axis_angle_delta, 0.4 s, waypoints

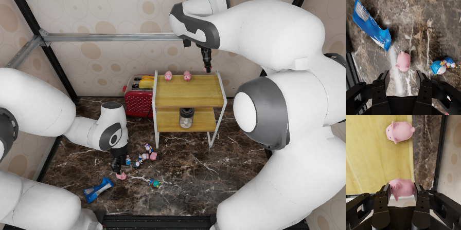R 553 -209 401, -2 -24 -97, 100 -6 -1, 38. L 232 169 78, -28 4 -96, 95 -16 -28, 46. Camera -137 -69 892, 64 1 -77, 2 -100 0

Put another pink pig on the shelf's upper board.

right position: 0.2 -0.1 -1.6; rotation: -0.19 -0.11 0.98 5.1; gripper: 0.0
left position: 0.0 0.0 0.0; gripper: 4.6
